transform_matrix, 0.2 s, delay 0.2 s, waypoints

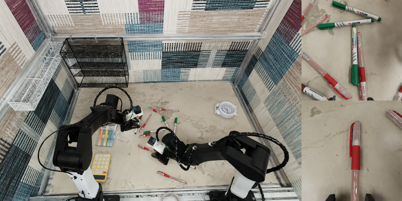R 225 35 21, 31 64 -71, 90 -44 -1, 32. L 354 126 107, 11 -73 -67, -99 -17 1, 32. Camera -113 56 880, 63 -1 -78, -3 -100 -1
right matrix: 0.321 0.896 0.307 0.225 0.629 -0.444 0.638 0.035 0.708 -0.012 -0.706 0.021; gripper: 0.032
left matrix: 0.123 -0.986 0.114 0.354 -0.662 -0.167 -0.731 0.126 0.739 0.014 -0.673 0.107; gripper: 0.032

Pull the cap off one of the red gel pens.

right matrix: 0.317 0.885 0.341 0.232 0.602 -0.465 0.649 0.040 0.733 -0.001 -0.680 0.014; gripper: 0.031
left matrix: 0.122 -0.985 0.124 0.353 -0.663 -0.174 -0.728 0.126 0.739 0.007 -0.674 0.107; gripper: 0.031
